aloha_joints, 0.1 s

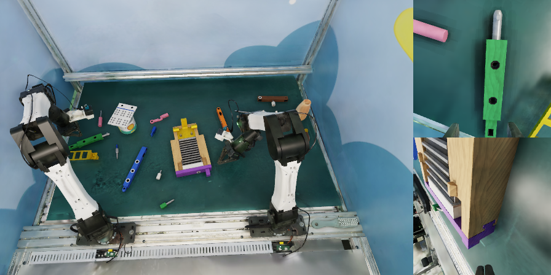R joints 12 116 66 -58 -50 -20, 254 -119 46, -35 72 -61, 22 -56 -79, 0. L joints 27 127 109 -70 12 92, 407 471 87, 13 -17 -98, -90 -43 -4, 39. Camera -196 -40 946, 54 -3 -84, -5 -100 0
[0.468, 2.216, 1.906, -1.230, 0.216, 1.597, 0.43, 0.214, 2.026, 1.160, -1.007, -0.881, -0.345, 0.00]

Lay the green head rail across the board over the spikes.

[0.488, 2.246, 1.851, -1.210, 0.269, 1.665, 0.44, 0.214, 2.026, 1.160, -1.008, -0.878, -0.346, 0.00]
